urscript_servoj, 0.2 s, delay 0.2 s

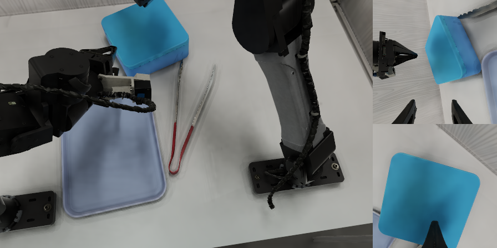R joints 34 130 125 -68 0 -4, 424 -27 139, 25 17 -95, 60 -80 1, 0. L joints -59 73 29 16 -31 73, 257 51 148, 83 -38 -41, -38 15 -91, 47. Camera -100 -52 597, 40 -6 -92, -14 -99 0
servoj([0.5887, 2.2648, 2.1819, -1.1838, -0.0081, -0.0637]) # right
rq_move(255) # right
servoj([-1.0294, 1.2807, 0.5110, 0.2764, -0.5362, 1.2745]) # left
rq_move(128) # left

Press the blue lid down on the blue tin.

servoj([0.5997, 2.2940, 2.1428, -1.1526, -0.0264, -0.0841]) # right
servoj([-1.0259, 1.2585, 0.6071, -0.0401, -0.4869, 1.2182]) # left
rq_move(119) # left
